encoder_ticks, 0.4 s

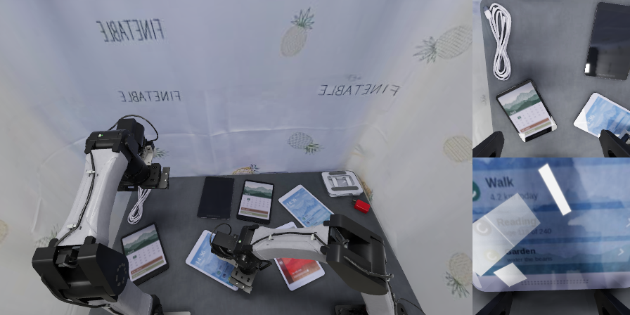R joints 68 118 80 -52 1 7, 136 35 13, 0 -1 -100, 87 -49 1, 81. L joints 2 94 103 -85 1 2, 329 322 249, 23 1 -97, 1 -100 0, 92. Camera -76 54 812, 67 0 -74, -3 -100 -3
2825,3385,2954,1461,2062,2130,81,2075,3114,3214,1082,2061,2069,92

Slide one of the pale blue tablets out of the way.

2835,3463,3075,1408,2061,2213,80,2075,3114,3214,1082,2061,2069,92
